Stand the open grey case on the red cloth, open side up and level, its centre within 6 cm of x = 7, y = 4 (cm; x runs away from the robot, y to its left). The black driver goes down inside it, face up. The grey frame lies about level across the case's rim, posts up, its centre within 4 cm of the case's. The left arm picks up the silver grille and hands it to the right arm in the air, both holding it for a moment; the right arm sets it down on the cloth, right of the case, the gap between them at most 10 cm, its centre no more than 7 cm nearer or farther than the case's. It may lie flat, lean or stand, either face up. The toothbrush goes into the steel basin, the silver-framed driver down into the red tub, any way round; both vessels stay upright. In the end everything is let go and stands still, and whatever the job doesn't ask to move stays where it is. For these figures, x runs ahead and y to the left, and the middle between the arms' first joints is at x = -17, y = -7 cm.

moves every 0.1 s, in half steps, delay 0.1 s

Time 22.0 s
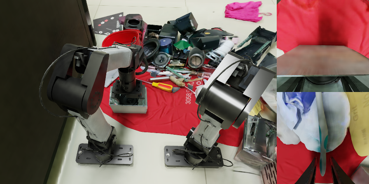C553 R580676354504599515596500473035 L487668363500600499600500495079

L498504499
L498504499
L498504499
L498504499
hold
R500500500500502500466 L498502499497498501514
R500500500500500500466 L498502499499498502508
R500498500500500500487
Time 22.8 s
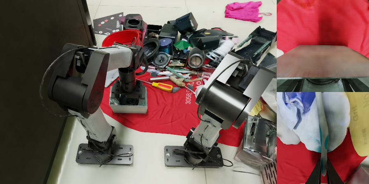C553 R580676354504599515596500473013 L487669362500600498600500495085

R500500500500500500489
R500498500500500500489
R500500500500500500489
hold
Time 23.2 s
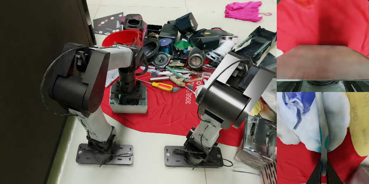C553 R580676354504599515596500473012 L487669362499600498600500495086

L500482500
L500464500
R500482500 L502434505
R500464500 L508404520508502496500
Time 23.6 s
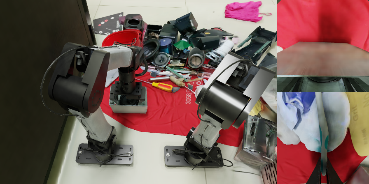C553 R580676354504599515596500473012 L486667360498600494600502496086

R503426503 L510390525512502496500
R514390515506500494490 L509388522512502496500
R533356528512500489490 L498396531517498495500
R541344527514500490490 L489404543522496497500
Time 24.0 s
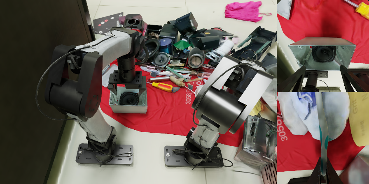C553 R577666351499600510596503473012 L487652361498600494600502496086

R573350521515514488490 L463430576542484500500
R599358513515528488490 L434452604562474505500
R628384509512538489490 L409468623573464510500
R643408503510544491490 L394480616569460515500
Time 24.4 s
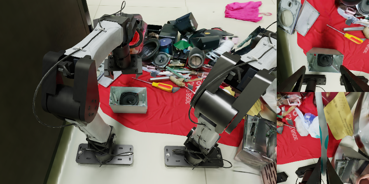C553 R588644353504599513593501463012 L482642376501598521600498507086

R655440499509548493490 L392500609564458516500
R661460495509550493490 L397510602562458515500
R660492492508552494490 L412530582544468513500
R660514492508552494490 L426548567524476510500
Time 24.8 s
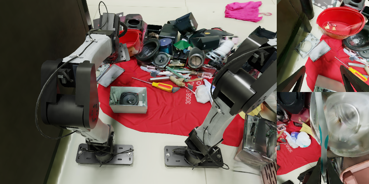C553 R614637353511598514581500441012 L468642399489580559596494527086

R636550492506546494490 L443572561506486508500
R613576491506538494490 L456590554495492507500
R567596490503526497490 L468586542494498506500
R530614487501516503490 L473576535494500506500
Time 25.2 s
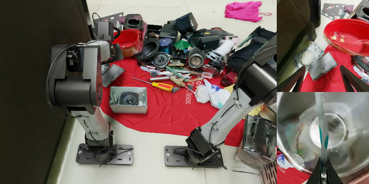C553 R636647354518597515566499425012 L460652411482574565594492535086

R501614484498508506490 L481556523494502504500
R497604484498506506490 L486542516494502504500
R499578485499504504490 L490522509
R501560485 L492510506
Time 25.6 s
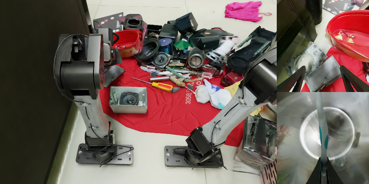C553 R638666354518597515563500423012 L457661415481575563593494536086

R501546485 L492500504
R503540486 L492500504
R502526488 L494500504
R502514488 L494500504
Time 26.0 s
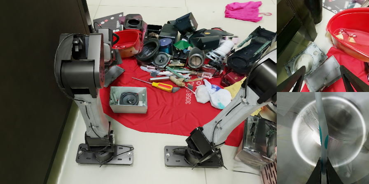C553 R637674353518597515563500423012 L457662415481576563593495535086

R506504489 L492500504
R508502490 L492500504
R508502490 L494500504
R506502489 L494500504
R508502490 L494500504
R505502491 L494500504
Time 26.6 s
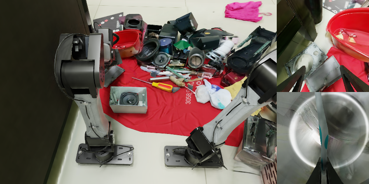C553 R637675353518597515563500422012 L457662415480576563593495535086

R505502493 L494500504
R505500493 L495498502
R505500493 L497498503
R505500493 L499496504
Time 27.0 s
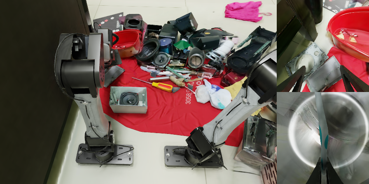C553 R637675353518597515563500422012 L457662415480576562594496535086

R505500493 L499496504
R505500493 L499496504
R504500495 L499496504
L501496504
